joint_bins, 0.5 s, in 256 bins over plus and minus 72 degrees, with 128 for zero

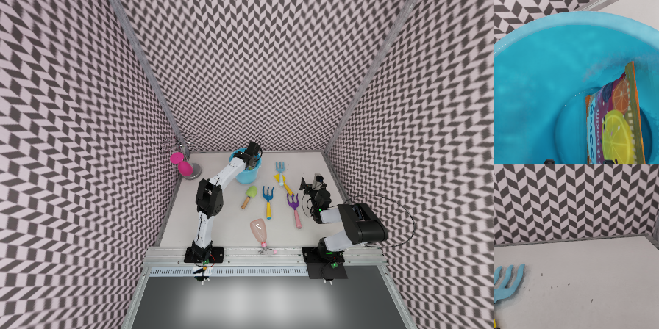R joints 3 88 14 69 7 2, 378 -308 137, 99 -8 -11, -8 -100 -2, 93. L joints -31 119 111 -44 -22 1, 499 74 187, 67 2 -74, -30 -90 -30, 30. Camera -113 67 888, 64 1 -77, 0 -100 -2

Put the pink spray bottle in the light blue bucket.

128 128 128 128 128 128 255 126 125 142 106 127 127 82
